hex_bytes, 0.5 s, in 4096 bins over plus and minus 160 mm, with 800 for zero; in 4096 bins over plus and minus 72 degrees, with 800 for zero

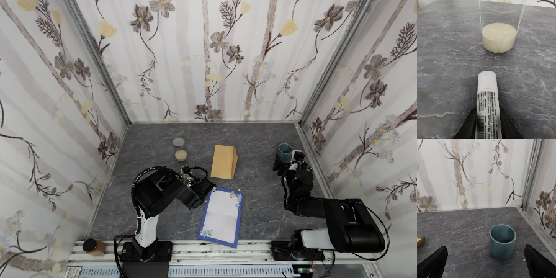R 371 732 494, 7 8 99, 100 2 -7, 86. L -115 886 462, -38 48 79, 91 2 42, 24. Camera 900, 0 77 64, 100 0 0

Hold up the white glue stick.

80080080080080080000087E8BC6BB7496E5908FFF
